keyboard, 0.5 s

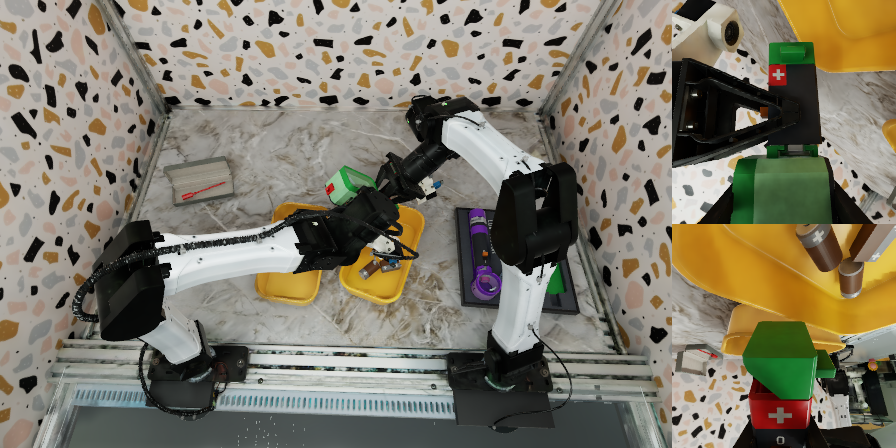R 73 681 451, -67 70 -24, 28 -6 -96, 27. L 41 641 422, 22 52 83, -67 70 -26, 55. Camera 842, -2 87 50, 100 2 0

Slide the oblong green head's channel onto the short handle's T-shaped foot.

R> a1 x13 L> d3 s1 k1 q3 x13
